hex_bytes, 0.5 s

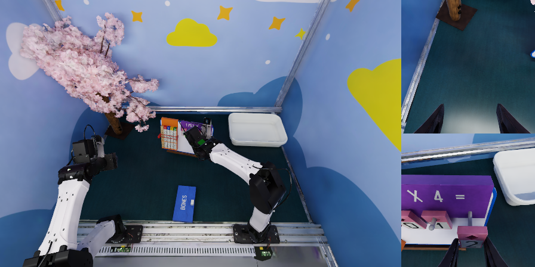R 36 699 533, 16 61 78, 98 0 -20, 28. L -413 683 398, -12 76 64, 98 0 19, 63. Camera 894, 1 78 63, 100 -1 0

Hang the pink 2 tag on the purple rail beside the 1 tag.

8088017FA800800800FFF80080080080080080055D
